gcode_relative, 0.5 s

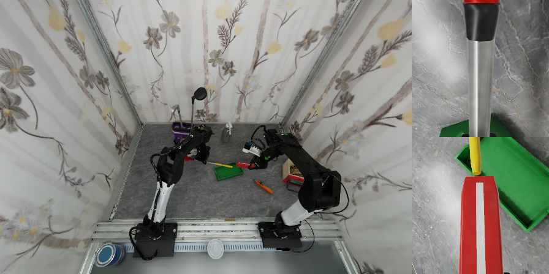R 280 -183 164, -7 54 -84, 84 -43 -34, 27. L 359 64 74, -15 -19 -97, 93 -36 -7, 12. Camera -112 73 897, 63 -2 -78, -1 -100 1

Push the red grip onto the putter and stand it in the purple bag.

T1 G91 G1 X-0.8 Y1.4 Z-5.6 A1.8 B1.0 C1.0 S0.0
T2 G91 G1 X-0.4 Y0.2 Z0.2 A0.1 B0.0 C0.2 S0.0
